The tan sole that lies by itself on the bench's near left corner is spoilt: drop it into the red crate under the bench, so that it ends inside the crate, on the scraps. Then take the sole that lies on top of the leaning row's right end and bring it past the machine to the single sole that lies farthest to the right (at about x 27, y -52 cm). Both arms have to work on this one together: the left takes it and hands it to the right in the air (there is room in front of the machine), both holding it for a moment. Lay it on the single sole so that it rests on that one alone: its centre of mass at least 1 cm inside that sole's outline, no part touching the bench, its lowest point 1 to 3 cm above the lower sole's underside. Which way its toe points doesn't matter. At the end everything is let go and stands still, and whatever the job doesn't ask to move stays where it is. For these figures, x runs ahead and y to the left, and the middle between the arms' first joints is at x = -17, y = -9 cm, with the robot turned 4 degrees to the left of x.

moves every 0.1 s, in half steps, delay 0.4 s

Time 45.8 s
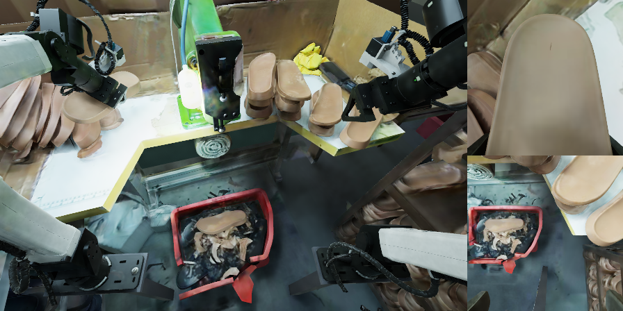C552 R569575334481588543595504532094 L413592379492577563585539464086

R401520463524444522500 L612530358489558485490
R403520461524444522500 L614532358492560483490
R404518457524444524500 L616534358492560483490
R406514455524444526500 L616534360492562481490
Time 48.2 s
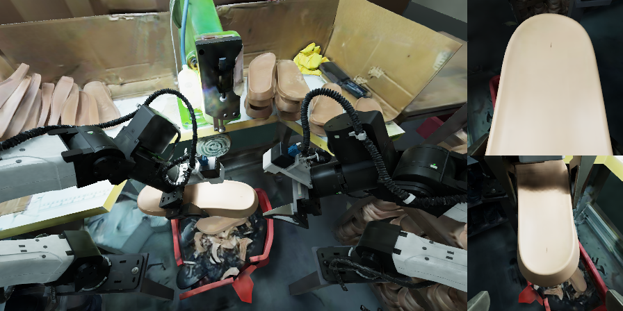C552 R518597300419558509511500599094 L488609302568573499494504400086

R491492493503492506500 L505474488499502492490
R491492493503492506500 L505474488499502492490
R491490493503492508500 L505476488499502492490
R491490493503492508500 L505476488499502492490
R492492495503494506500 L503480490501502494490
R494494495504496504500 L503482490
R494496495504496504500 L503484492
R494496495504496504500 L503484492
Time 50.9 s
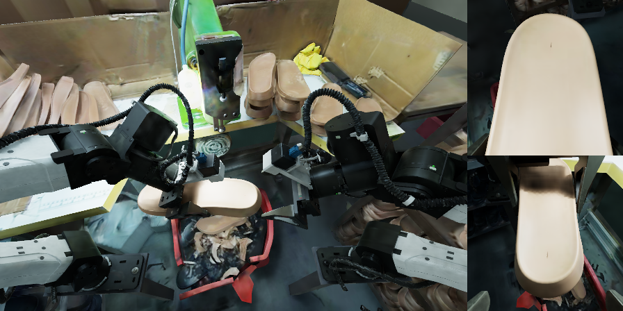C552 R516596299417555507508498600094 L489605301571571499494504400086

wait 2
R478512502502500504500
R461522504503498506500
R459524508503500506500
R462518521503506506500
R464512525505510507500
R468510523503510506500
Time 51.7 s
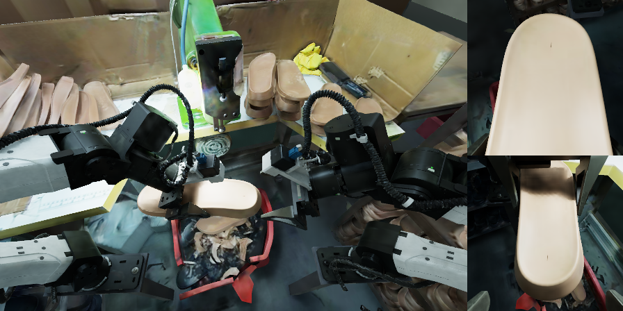C552 R515597298416554506505497600094 L489605301571571498493504400086

R472508523504510504500
R478506524502512504500
R480508520502512502500
R484510519500510500500
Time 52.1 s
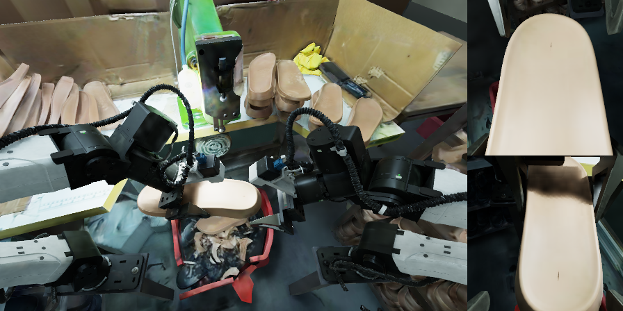C552 R509602297415552503501496600094 L489605301571571498493504400086

R484512519500510500500
R484514517498510500500
R489512515498510500500
R493508515498510500500
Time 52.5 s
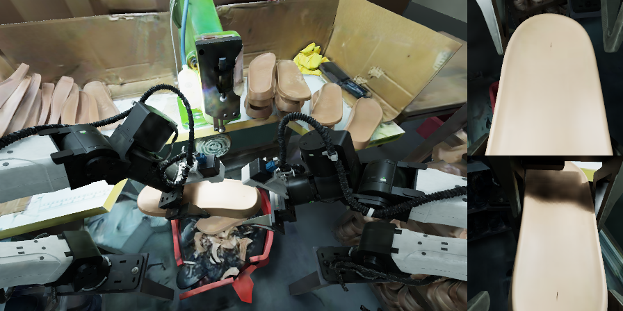C552 R506603298414550503501495600094 L489605301571571498493504400086

R497506514498510498500
R499506514498510498500
R499506512498510498500
R501506514498512498500
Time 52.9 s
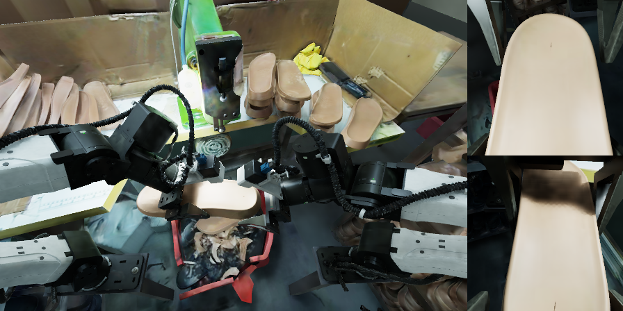C552 R504604298413550504501494600094 L489605301570571498493503400086

R501506514496512496500
R501506514496510496500
R501506514496510496500
R501506514498510496500
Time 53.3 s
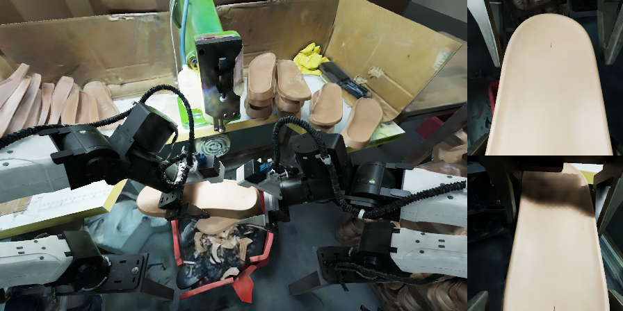C552 R504604298413549504501494600094 L489605301570571498493503400086

R501506512498510498500
R501506514498510496500
R501506512498510496500
R501504514496510498500
R502510516496512496500
R504514520496514496500
R504518522494516495500
R504518522494516495500
R504514520496516496500
R502510520496514496461
R502508520498514496461
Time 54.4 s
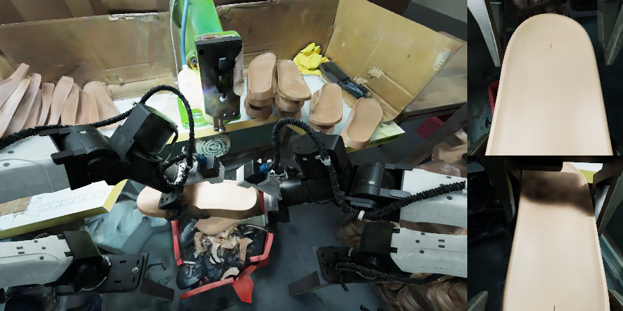C552 R504605298413549504501494600094 L489606301570571498493503400086

R501506514496510498473 L500498504
R501506514496510498473 L500498504
R501506514496510498473 L500498504
R501504508496506498490 L500498504
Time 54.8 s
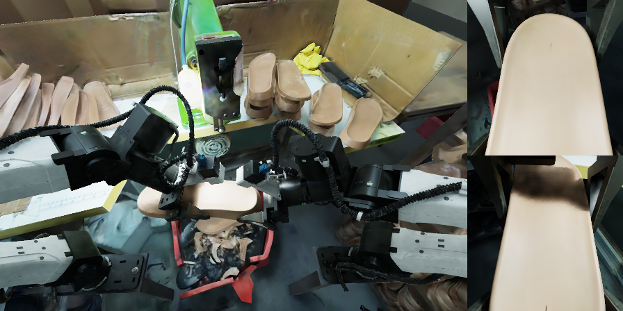C552 R504606299414550507504494600083 L489606300570571497493503400086

R502502504498502500490 L500498504
L500498504
L500498504
L500498504
L500498504
L500498504
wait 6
L500498502500500500514
L500498502500500500509
L500498502500500500508
R498494500
R498490500 L498504498
R498492500 L498504498
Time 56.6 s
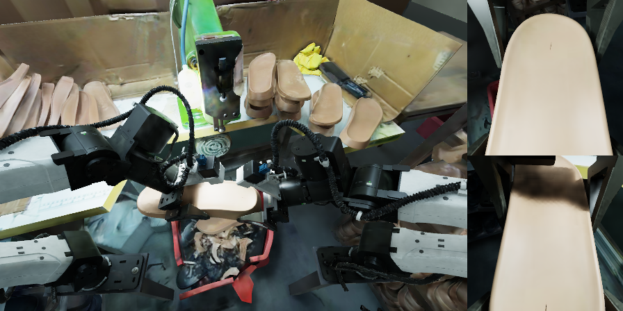C552 R504606300414550506504495600083 L489606300570571497493503400090

R498492500 L492462495
R498490500 L486420495
R498490500 L450394493
R498492500 L413402486493502505500
R498490500 L392444472487506511500
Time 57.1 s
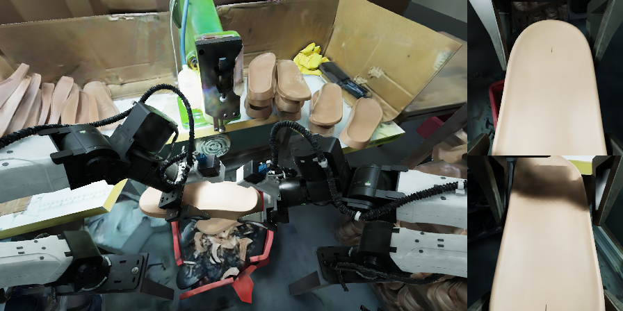C552 R504607300414551506505496600083 L489605301571571498493504400093

R498492500 L398472454479512512500
R513488511502510500490 L433502445477516512500
R530484523500518500490 L465512444477518508500
R564480542500536498490 L487516449480516504500
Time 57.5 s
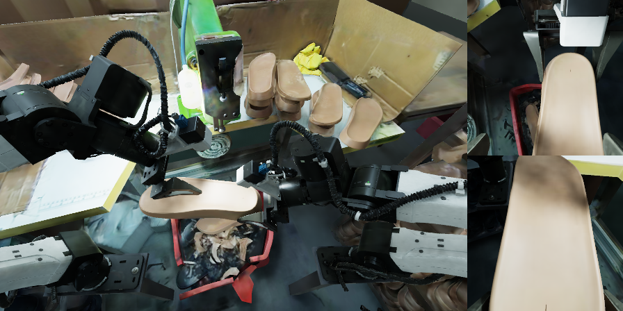C552 R504607300414551506505496600083 L484584307574567508499513401093

R591480559499552494490 L496512457482514500500
R611486561497562490490 L497510466484510499500
R619498557491568485490 L499508470484510499500
R624498550492570483490 L499508470484508499500
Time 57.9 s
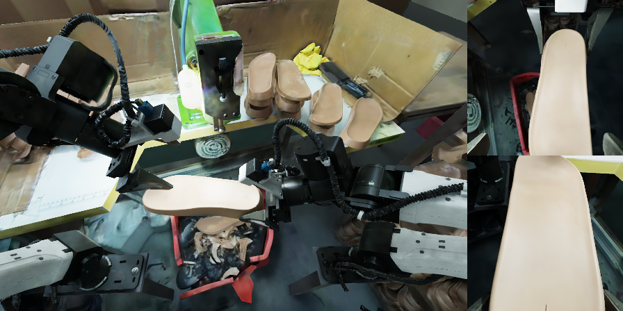C552 R507606301415551510510497599083 L474581306571571506498510401093

R626490546491570485490 L499508470484508499500
R627464542499572492490 L501508470484508500500
R625436542508572497490 L501508472484508500500
R615410539520568506490 L499508472484506500500
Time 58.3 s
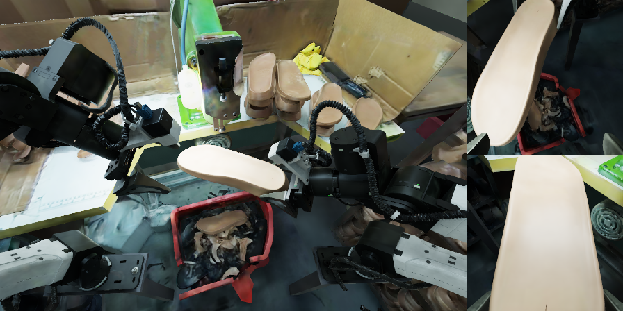C552 R522603311422552534540499592083 L473582304570571504496510401093

R611400539525566510490 L498508474484506499500
R605400542527566513490 L498510474484506500500
R600402546529564513490 L498510474484506500500
R597412555525566512490 L499510472484506500500
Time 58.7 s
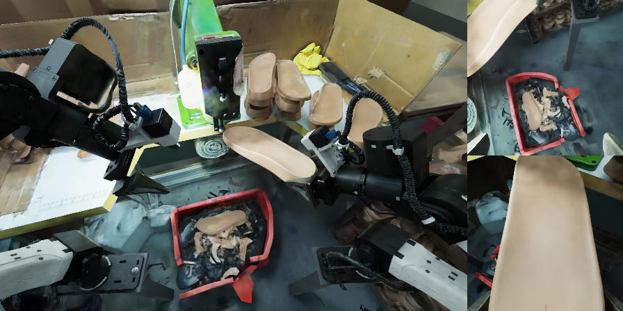C552 R541600317440555559570499572083 L473582304570571504496509401093

R600420566523568510490 L498510474484506500500
R603432578517570510490 L498510474484506499500
R606438588515572507490 L498510474484506500500
R615450597514572505490 L499510472484506500500
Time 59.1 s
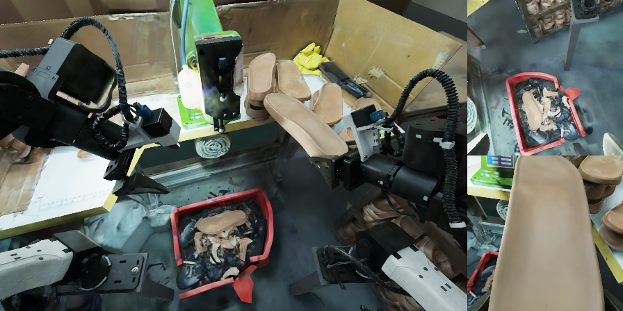C552 R557591324461547579590500544083 L473581304570571504496509401093

R621456602514572503490 L501510472484508500500
R619456600518564500490 L498510474484506500500
R609454597522556498490 L498510474484506500500
R589444583529542495490 L498510474486506499500
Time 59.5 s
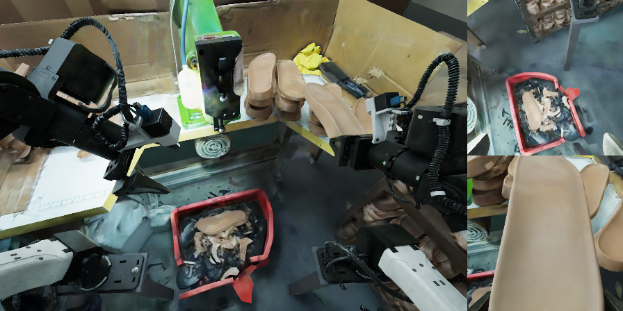C552 R572592334489551585599504510083 L473581304570571504496509401093

R572434571531532493490 L498510474486506499500
R547422553533522491490 L498510474484506500500
R532420539531514489490 L498510474484506500500
R521420530529510489490 L498510474486506499500
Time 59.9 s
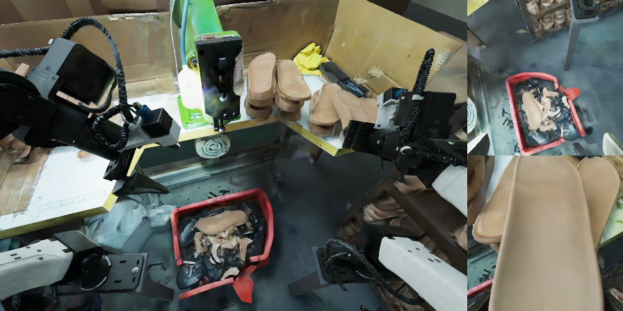C552 R588600345513560579598506479083 L473581304570571504496509401093

R520426526525508490490 L498510474486506499500
R518430522523508490490 L500510474484506499500
R518432522521508490490 L501510472484506500500
R518434522521508490490 L501510472486506501500
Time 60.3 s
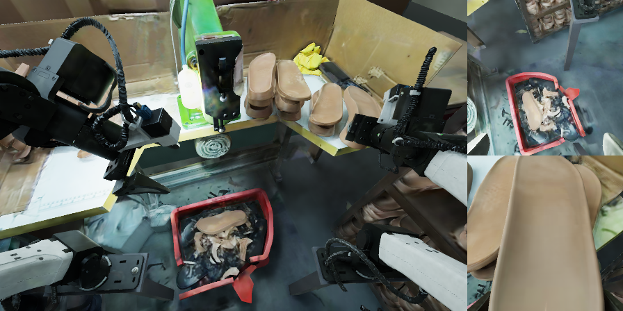C552 R593601350520557579595507471083 L473581304570571504496509401093

R518434520521508490490 L498510474486506501500
R518434520521508490490 L498510474484506500500
R516434520521508490490 L498510474486506499500
R516434520521508490490 L498510474486506501500
R516434520521506490490 L498510474486506501500
R516434520521506490490 L498510474486506499500
R516434520521506490490 L498510474484506499500
R516434520521506490490 L498510474484506500500
R500500500500500500490 L500500500500500500500
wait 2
L498502496
L499504494
L499504494
